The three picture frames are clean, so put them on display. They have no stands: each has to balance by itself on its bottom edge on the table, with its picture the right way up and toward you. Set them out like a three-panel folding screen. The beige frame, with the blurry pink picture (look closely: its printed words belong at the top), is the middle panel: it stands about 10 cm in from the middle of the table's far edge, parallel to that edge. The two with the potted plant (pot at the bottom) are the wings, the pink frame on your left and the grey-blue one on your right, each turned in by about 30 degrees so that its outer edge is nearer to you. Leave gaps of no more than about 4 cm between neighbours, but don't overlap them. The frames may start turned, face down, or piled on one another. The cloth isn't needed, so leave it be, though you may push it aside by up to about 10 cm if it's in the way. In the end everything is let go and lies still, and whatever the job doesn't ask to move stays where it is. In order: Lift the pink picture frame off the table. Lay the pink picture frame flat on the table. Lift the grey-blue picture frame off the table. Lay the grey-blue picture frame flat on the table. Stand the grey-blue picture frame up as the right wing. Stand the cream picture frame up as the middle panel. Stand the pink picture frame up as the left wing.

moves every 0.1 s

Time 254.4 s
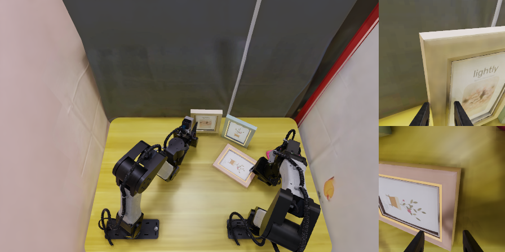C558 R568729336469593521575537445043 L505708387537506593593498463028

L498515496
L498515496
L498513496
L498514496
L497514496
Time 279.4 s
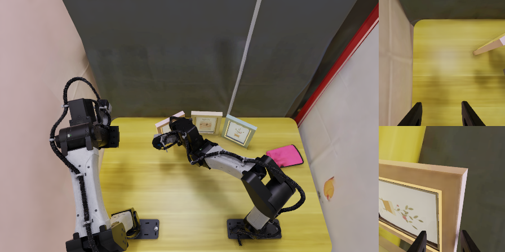C558 R484699381455540580480408535038 L434672350499588548600500501044

R500492499
R500492499
R500493499
R500494500501500501505
R500497500501500501505
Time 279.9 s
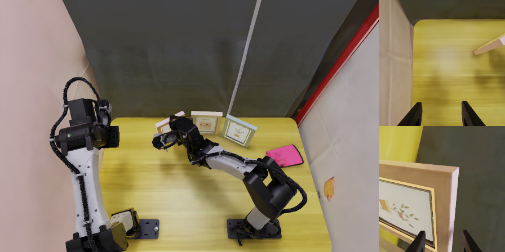C558 R484697381455539580480408534041 L434672350499588548600500501044

hold
hold
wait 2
R504497493
R507494486
R515486472
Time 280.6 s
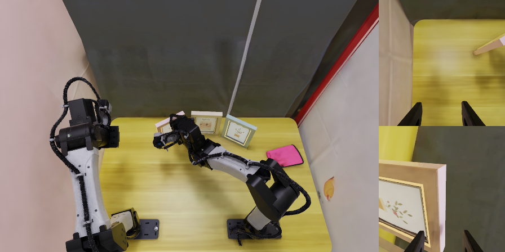C558 R486693380454536581483407532042 L434672350499588548600500501044

R522484461
R522475460496501497517
R519467464495501496517
R514485478494502494509
R509501490494503494500
